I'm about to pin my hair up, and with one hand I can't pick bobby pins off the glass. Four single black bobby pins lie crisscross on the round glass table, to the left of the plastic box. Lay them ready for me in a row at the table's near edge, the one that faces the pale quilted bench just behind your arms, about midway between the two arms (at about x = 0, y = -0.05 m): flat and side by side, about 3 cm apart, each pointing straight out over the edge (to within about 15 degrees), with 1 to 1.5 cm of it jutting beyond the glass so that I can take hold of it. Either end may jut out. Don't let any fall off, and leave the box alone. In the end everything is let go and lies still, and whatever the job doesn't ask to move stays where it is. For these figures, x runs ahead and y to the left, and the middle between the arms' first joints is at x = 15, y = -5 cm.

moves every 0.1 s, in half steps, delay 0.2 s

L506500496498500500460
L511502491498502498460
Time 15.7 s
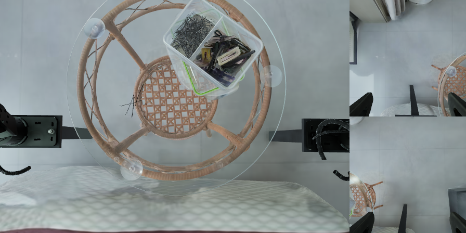C585 R613595320501590544600500498094 L390594328504588547600497497094

L527506476494504496460
L542512461492506495460
L564524436485508491467
L577534415481508491487
L592548398478508493500
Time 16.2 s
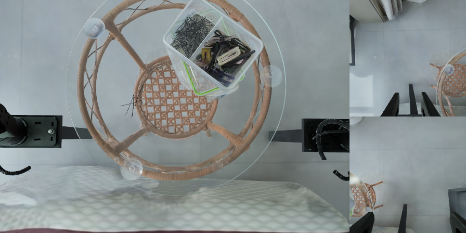C585 R613595320501590544600500498094 L395595327507589546600496493021

L597562390476506496500
L597578384476504500500
L589586386478498503500
L585594392482494507500
L584596405489490509500
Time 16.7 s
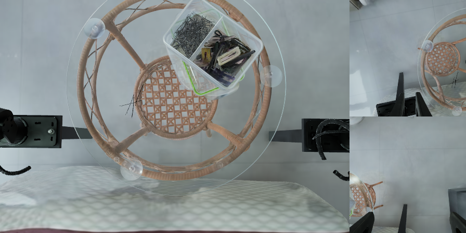C585 R613595320501590544600500498094 L418607309518593532597489476014

L585600419499486508500
L592602428506484506500
L596608434514484503500
L604612437516484499500
L603608443518486495500
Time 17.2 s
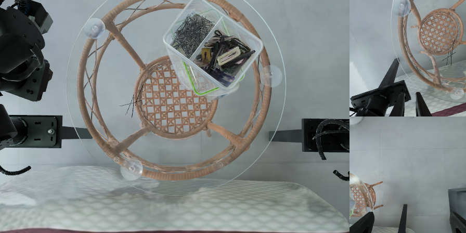C585 R613595320501590544600500498094 L439629284513597519593495463014

L601602450519488491500
L588582462519488485500
L576566471519490485500
L555544487515490487500
L538530496513492489500
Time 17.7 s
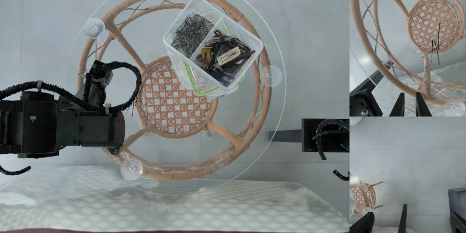C585 R613595320501590544600500498094 L456651269510597524591501460014

L518514507512494493500
L505508512512494497500
L497504512510496501500
L491504513510496503500
L489504513510496503500
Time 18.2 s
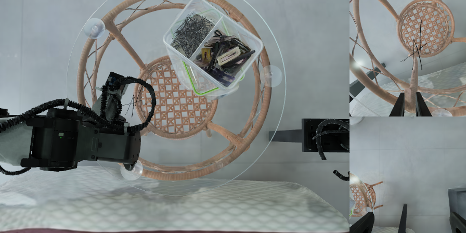C585 R613595320501590544600500498094 L463656266515595527592496461014

L489504513510496505500
L487506513508498505500
L487504513508498505500
L487504513508498505500
L487504513508498505500
L487504513508498505500
L487504513508498505500
L489504511508498505500
L493502508506498504500
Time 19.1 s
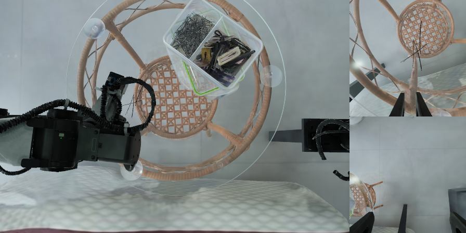C585 R613595320501590544600500498094 L463656267516595527592496462014

L494502504
L494502502
L494502502
L494502502
L494502502
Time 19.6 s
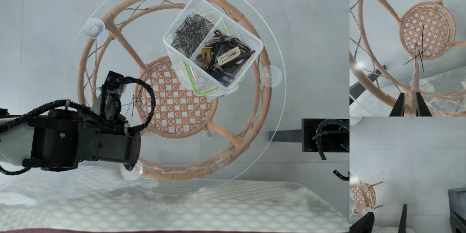C585 R613595320501590544600500498094 L463656268515594530593497462014

L494502500
L494502502
L494502500
L494502500
L494502500
L519514511500484498515
L543526521500470494515
L568536532499458486508
L591528540498450476500
L576518531501462478500
L551514519501476486500
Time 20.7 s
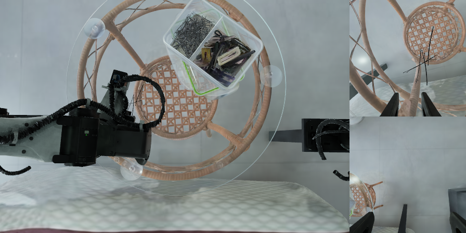C585 R613595320501590544600500498094 L465663270508594532597501474029

L531504510499488492500
L524494506499494492500
L524488506499496492500
L524486506499496492500
L522486507499496492500
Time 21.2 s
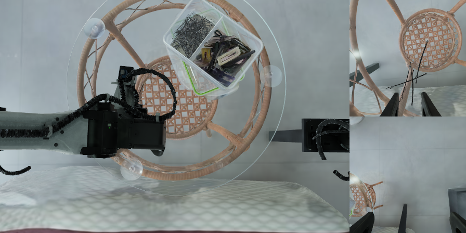C585 R613595320501590544600500498094 L469668272507594533599498485029

L522488507499496492500
L522488507499496492500
L520488507499496492500
L520488507499496492500
L520488507500496494500
L518488507500496494500
L518488507500496494500
L518488507500496494500
L518488507500496494500
L518488507500496494500
L516488507
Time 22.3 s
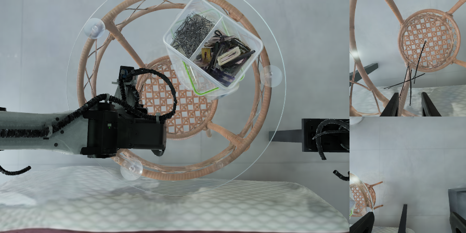C585 R613595320501590544600500498094 L470667272508594533599497486029

L510494503
L504498502
hold
hold
L496510500500500504486
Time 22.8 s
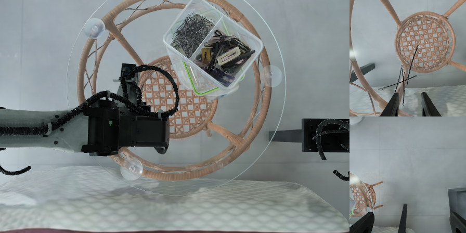C585 R613595320501590544600500498094 L472666273510594533599494487029

L492518501501500508486
L490522501501500510491
L492516501501500508500
L494512500
L494514500500500506500
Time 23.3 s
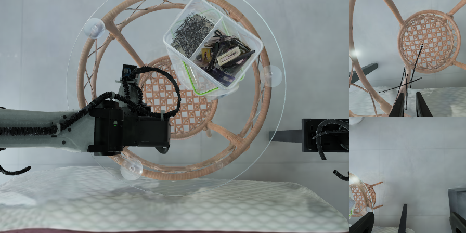C585 R613595320501590544600500498094 L471669273506594533599498487015

L492516501501500508500
L492516501501500508500
L488516499500500506500
L488512499
L490508499498500502500
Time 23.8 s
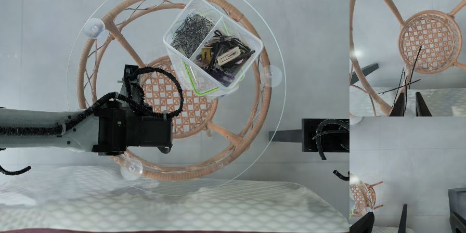C585 R613595320501590544600500498094 L472669273506594534599499487014

L490508499
L490508499
L490508499
L490508499
L490508499
L490508499
L490508499
L490508499
L490508499
L490508499
L490508499
L490508499
L490508499
L490506499498500502486
L492506499498500502486
L490506497
L492506497
L500488498498502494500
